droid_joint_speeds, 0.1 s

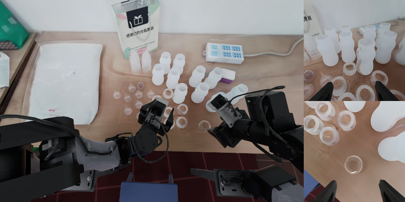R joints 19 50 27 -41 -10 -20, 183 -212 76, 34 30 -89, 66 -75 0, 69. L joints -71 110 28 64 -42 -11, 242 -24 84, 87 -45 -22, -46 -89 -3, 68. Camera 53 5 573, 40 2 -92, 3 -100 -1

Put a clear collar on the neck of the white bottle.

[-0.05, 0.07, -0.11, 0.17, -0.07, -0.14, 0.26, 0.04, 0.33, 0.13, 0.32, 0.08, 0.13, 0.27]
